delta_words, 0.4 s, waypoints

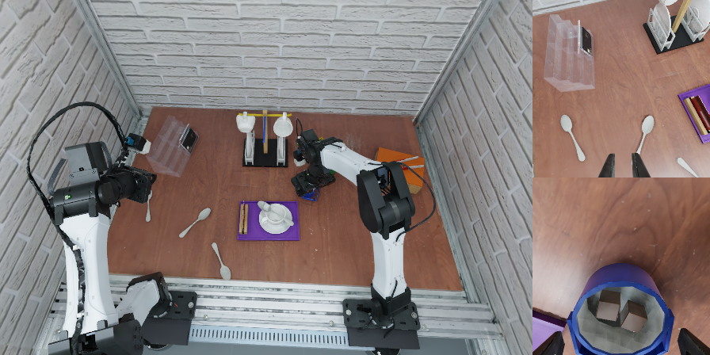R 142 893 524, -4 100 8, 90 0 43, 84. L -299 644 414, 23 70 67, 94 1 -33, 14. Camera 932, -1 84 54, 100 1 0

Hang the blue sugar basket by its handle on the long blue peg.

R right 2 down 7 near 2 tipnear 1 ccw 1 close 5 L right 0 tipaway 0 open 1
